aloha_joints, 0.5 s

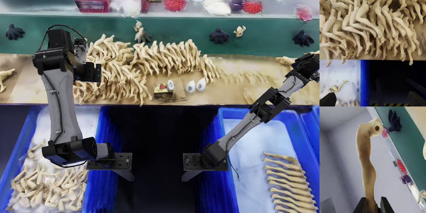R joints -51 157 144 4 -18 112, 510 -781 189, 83 -54 -15, 13 44 -89, 20. L joints 13 76 99 -84 6 11, 273 276 317, 48 1 -88, 0 -100 -1, 92. Camera -162 -7 884, 46 0 -89, 0 -100 1
[0.218, 1.322, 1.735, -1.473, 0.101, 0.191, 1.00, -0.890, 2.737, 2.518, 0.073, -0.317, 1.960, 0.22]

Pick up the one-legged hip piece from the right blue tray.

[0.218, 1.322, 1.735, -1.473, 0.101, 0.191, 1.00, -0.894, 2.846, 2.474, 0.146, -0.461, 1.924, 0.00]
